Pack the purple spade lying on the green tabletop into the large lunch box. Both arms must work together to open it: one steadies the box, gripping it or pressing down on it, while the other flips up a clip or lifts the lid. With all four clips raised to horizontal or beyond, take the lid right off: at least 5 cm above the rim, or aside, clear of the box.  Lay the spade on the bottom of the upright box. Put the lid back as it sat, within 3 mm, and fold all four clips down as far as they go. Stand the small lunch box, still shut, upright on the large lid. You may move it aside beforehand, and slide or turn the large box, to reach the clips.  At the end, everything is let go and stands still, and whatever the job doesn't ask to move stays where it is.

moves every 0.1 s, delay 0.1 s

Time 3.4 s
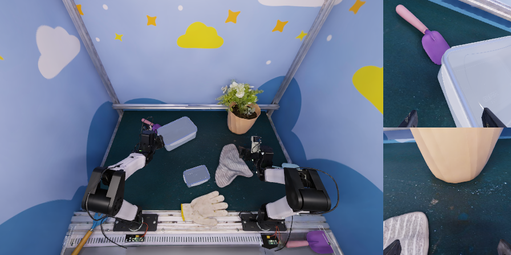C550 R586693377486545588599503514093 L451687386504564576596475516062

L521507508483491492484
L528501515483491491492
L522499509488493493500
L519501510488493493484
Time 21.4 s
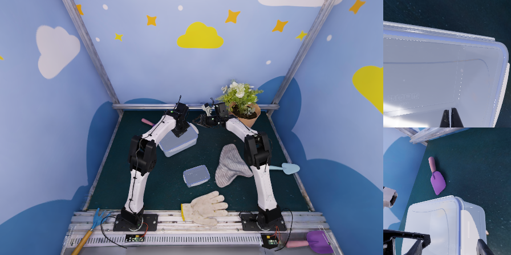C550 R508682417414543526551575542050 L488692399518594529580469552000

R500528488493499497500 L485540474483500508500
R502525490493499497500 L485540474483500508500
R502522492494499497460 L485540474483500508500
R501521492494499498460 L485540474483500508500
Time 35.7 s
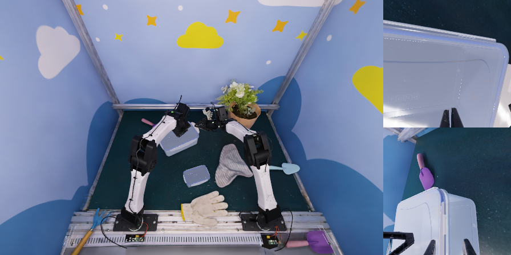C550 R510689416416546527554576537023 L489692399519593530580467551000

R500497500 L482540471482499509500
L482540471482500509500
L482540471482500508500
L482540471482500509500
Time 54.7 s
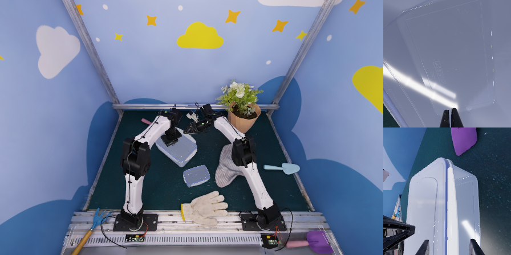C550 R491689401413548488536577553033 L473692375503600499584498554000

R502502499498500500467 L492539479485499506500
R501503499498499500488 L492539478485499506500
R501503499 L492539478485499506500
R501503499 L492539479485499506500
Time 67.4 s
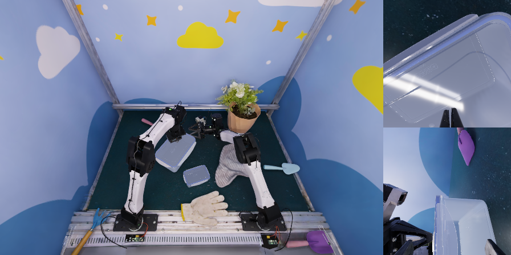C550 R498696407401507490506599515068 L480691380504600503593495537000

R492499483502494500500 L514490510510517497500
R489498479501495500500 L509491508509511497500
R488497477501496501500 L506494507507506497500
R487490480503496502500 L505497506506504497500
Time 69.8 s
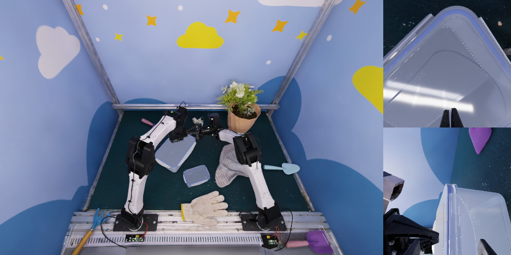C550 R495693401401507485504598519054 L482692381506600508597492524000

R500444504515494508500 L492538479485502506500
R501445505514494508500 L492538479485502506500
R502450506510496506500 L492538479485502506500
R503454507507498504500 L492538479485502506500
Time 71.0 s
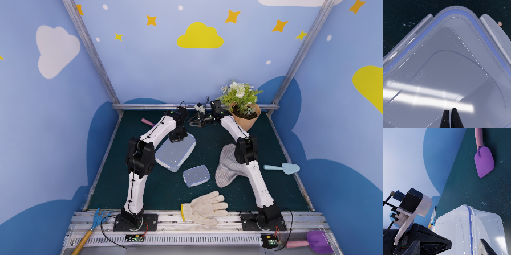C550 R498680412403522488515590541054 L482692381506600508597493524000

R500530483515495482500 L492538479485501506500
R496518484519494483500 L492538479485501506500
R494509484515494488500 L492538479485501506500
R494501486511495493500 L492538479485501506500
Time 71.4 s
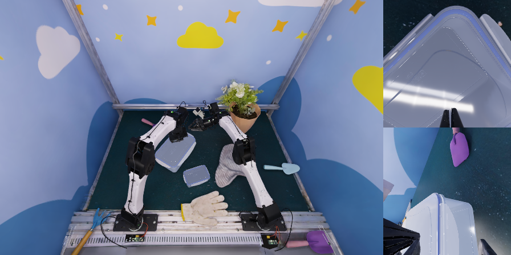C550 R498692409409540488528580552054 L482692381506600508597493524000

R495493487507497497500 L492538479485501506500
R495480490507498501500 L492538479485502506500
R493476492507498502500 L492538479485501506500
R492477494507498502484 L492538479485501506500
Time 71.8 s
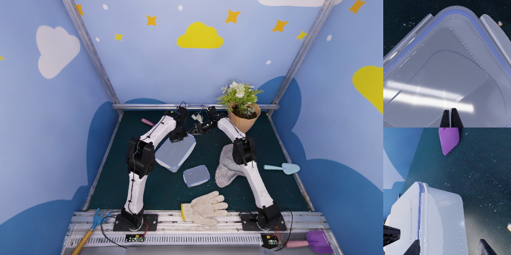C550 R498696406411544488531579553054 L482692381505600508597493524000

R492477494506498502484 L492538479485501506500
R493479496505498501491 L492538479485501506500
R495483497504499501500 L492538479485501506500
R495482497504499500500 L492538479485501506500
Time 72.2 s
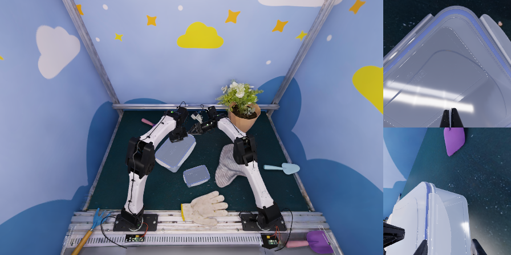C550 R497695405410543488530578555038 L482692381505600508597493524000

R495483497504499500500 L492538479485502506500
R496482498503499501493 L492538479485501506500
R498481499503499501493 L492538479485501506500
R499483500502499502465 L492538479485501506500
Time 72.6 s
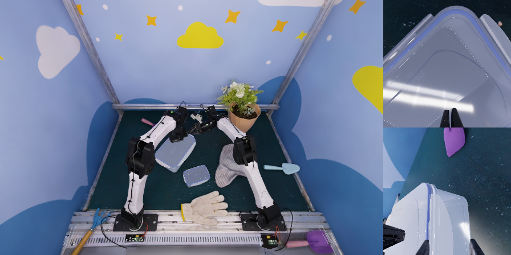C550 R497694405411544489531577556032 L482692381505600508597493524000

R500484500502499502468 L492538479485501506500
R500486500501499502488 L492538479485501506500
R496483496500497504500 L493538481486501505500
R497483497501497504500 L493538481486501505500
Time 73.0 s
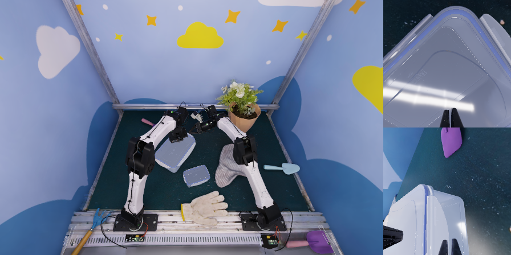C550 R497693406412546490533575557000 L482692381505600507597493524000

R498487497500498504500 L493538481486501505500
R499493497499498503500 L493538481486501505500
R500496497 L493538481486501505500
R500497498 L493538481486501505500
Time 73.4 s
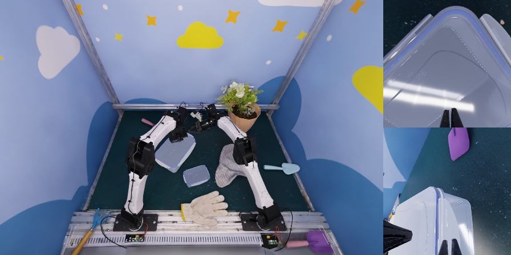C550 R497690405411543489530576558000 L482692381505600507597493524000

R500498500 L493538481486501505500
L493538481486501505500
L493538481486501505500
L493538481486501505500
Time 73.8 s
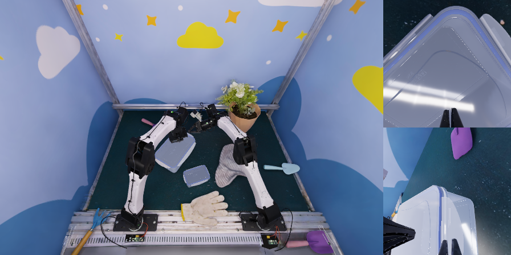C550 R496690405410543488529577558000 L482692381505600507597493524000

L493538481486501505500
L493538481486501505500
L493538481486501505500
L493538481486501505500
L493538481486501505500
R500496502500501500530 L493538481486501505500
R498493503500502500530 L493538481486501505500
R498503501500502500540 L493538481486501505500
R498515499499502499525 L493538481486501505500
R495517494499502499516 L493538481486501505500
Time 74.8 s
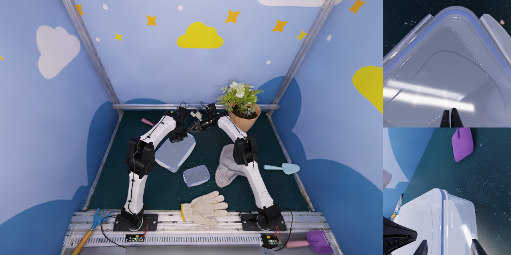C550 R496690405410542489529577558051 L482692381505600507597493524000

R492513491 L493538481486501505500
R489504489 L493538481486501505500
R488495490504501500500 L493538481486501505500
R491490495504501500500 L493538481486501505500
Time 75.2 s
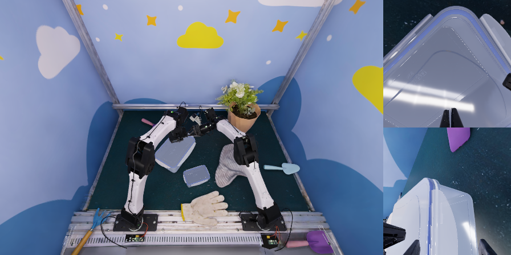C550 R494695401410542487529578556054 L482692381505600507597493524000

R495490500503502500500 L493538481486501505500
R500492504502502499491 L493538481486501505500
R503494506501502498491 L493538481486501505500
R504492507500502498485 L493538481486501505500
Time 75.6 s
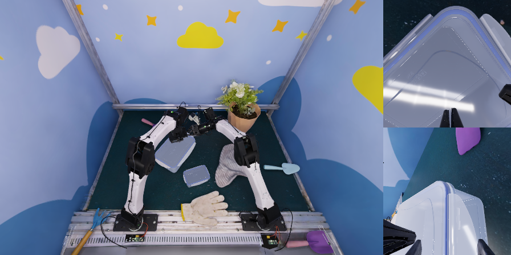C550 R493693401410543489529576558047 L482692381505600507597493524000

R504488507500501500489 L493538481486501505500
R502491505499499502478 L493538481486501505500
R502499504498499501483 L493538481486501505500
R502507503497498501491 L493538481486501505500
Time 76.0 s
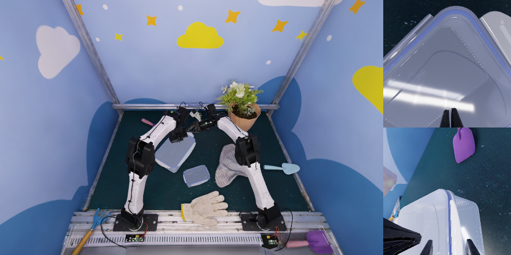C550 R495686404410543493531574560021 L482692381505600507597493524000

R502514500496498500500 L493538481486501505500
R500517498495498500500 L493538481486501505500
R501517497495499500479 L493538481486501505500
R501517497495499500480 L493538481486502505500
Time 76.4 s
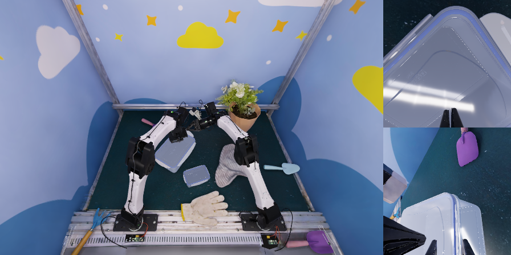C550 R494685405410543492530574561005 L482692381505600507597493524000

R501517497495499500495 L493538481486501505500
R501517498495500500500 L493538481486501505500
R501518498496500499500 L493538481486501505500
R501518498496500498500 L493538481486501505500
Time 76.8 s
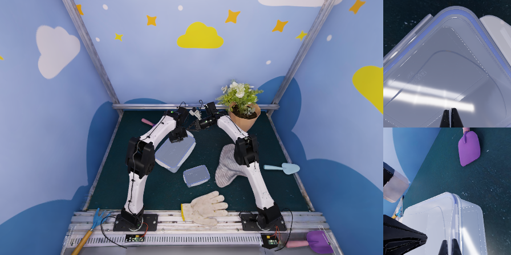C550 R494684405409541491528575560000 L482692381505600507597493524000

R501517498496500498500 L493538481486501505500
R501516498496501497500 L493538481486501505500
R502515499497501496500 L493538481486501505500
R503515499497502496500 L493538481486501505500
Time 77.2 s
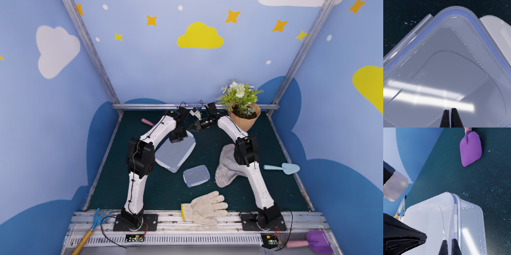C550 R495685405409539490526576560000 L482692381505600507597493524000

R503514500497502496500 L493538481486501505500
R502514500498502496500 L493538481486501505500
R502513500498502496500 L493538481486501505500
R502513500498502495500 L493538481486501505500
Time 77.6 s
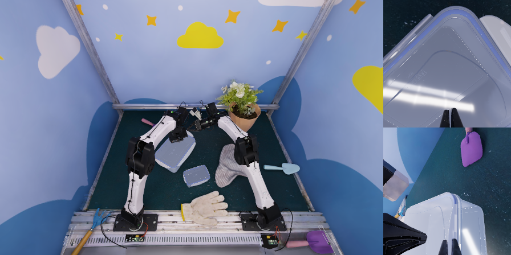C550 R495685405408538489525576560000 L482692381505600507597493524000

R502513500498502495500 L493538481486501505500
R502513500498502495500 L493538481486501505500
R502509500498502495516 L493538481486501505500
R502506500498502495516 L493538481486501505500
R502507499498502496530 L493538481486501505500
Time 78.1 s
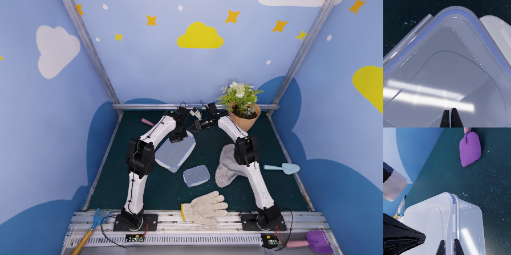C550 R495686406409540490527575560015 L482692381505600507597493524000

R500505497498501497519 L493538481486501505500
R499505497498500498509 L493538481486501505500
R498499500 L493538481486501505500
R498495502 L493538481486501505500
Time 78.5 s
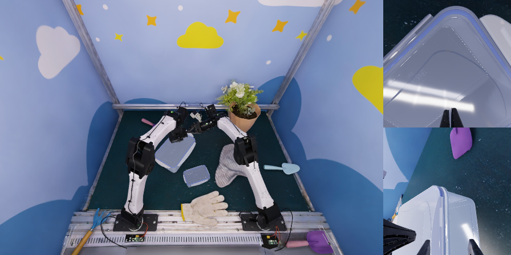C550 R496691404411543488530578555033 L482692381505600507597493524000

R498491503504500501500 L493538481486501505500
R498489503504500501500 L493538481486501505500
R497488503504500502500 L493538481486501505500
R497488503504500502500 L493538481486501505500
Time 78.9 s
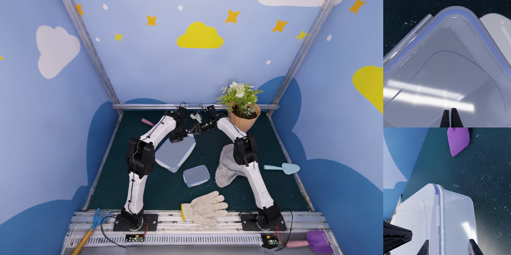C550 R496692404411543488531578555033 L482692381505600507597493524000

R497488503504500502500 L493538481486501505500
R498488503504500502500 L493538481486501505500
R498488503504500502500 L493538481486501505500
R498488503504500502500 L493538481486501505500
R498489502504500501500 L493538481486501505500
R499489502503500501500 L493538481486501505500
R499489501 L493538481486501505500
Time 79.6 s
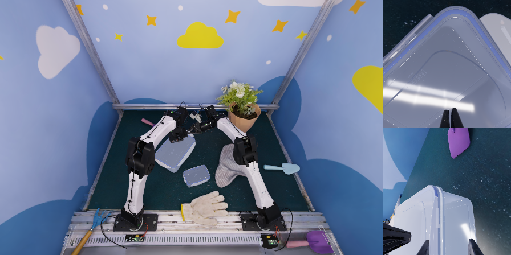C550 R495692404411543489530577556033 L482692381505600507597493524000

R500489501 L493538481486501505500
R500489500 L493538481486501505500
R500490500 L493538481486501505500
R500490500 L493538481486501505500
R499493500 L493538481486501505500
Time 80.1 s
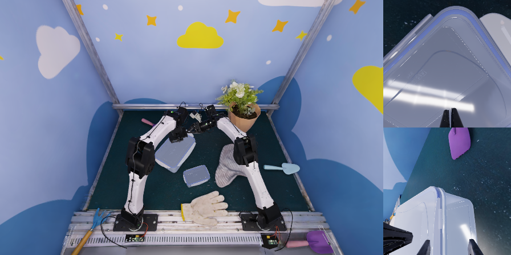C550 R495690405410543490530576557033 L482692381505600507597493524000

R500498500 L493538481486501505500
L493538481486501505500
L493538481486501505500
R499499499499500500492 L493538481486501505500
R498497499499500500492 L493538481486501505500
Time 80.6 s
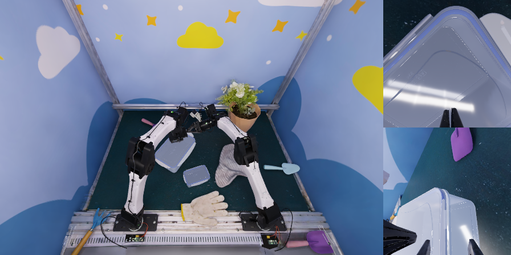C550 R495690405410543490530576557030 L482692381505600507597493524000

R498497499 L493538481486501505500
R498498499 L493538481486501505500
R499499499500499500474 L493538481486501505500
R499500499500499500474 L493538481486501505500
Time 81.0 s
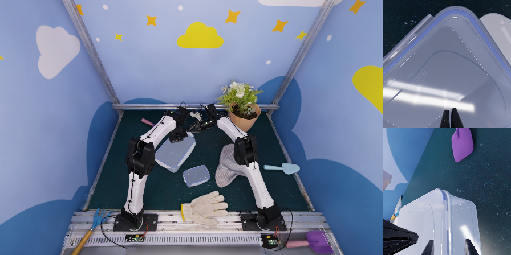C550 R495689405410543490530576557009 L482692381505600507597493524000

R499501499500499500492 L493538481486501505500
R499502499 L493538481486501505500
L493538481486501505500
R499502499 L493538481486501505500
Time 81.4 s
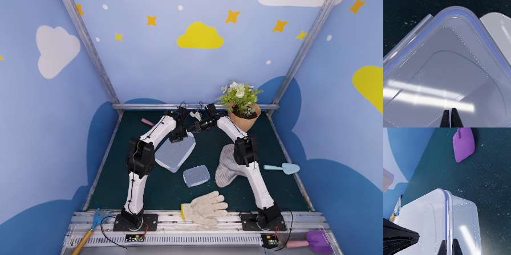C550 R495688405410543490530575559001 L482692381505600507597493524000

R500502500 L493538481486501505500
L493538481486501505500
L493538481486501505500
L493538481486501505500
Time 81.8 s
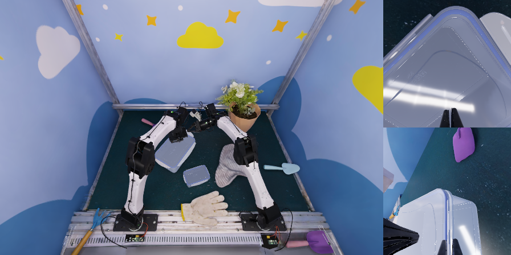C550 R495688405411544490530575559001 L482692381505600507597493524000

L493538481486501505500
L493538481486501505500
L493538481486501505500
L493538481486501505500
R500507500 L497527488491502503500
R500512500 L500515496496502501500
R499512499 L503504503500502499500
R500511499 L507493509505502497500
R500511499 L507481508504501496500
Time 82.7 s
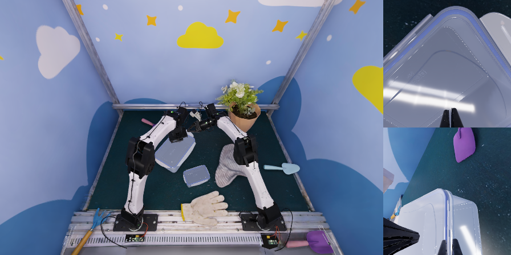C550 R495688405410542490529576558001 L481692381504600508597494524000

R500511499 L507468508504501496500
R508513496500508499499 L506470506503501497500
R516514493501515499499 L504481502
R524513491502522497499 L501496496
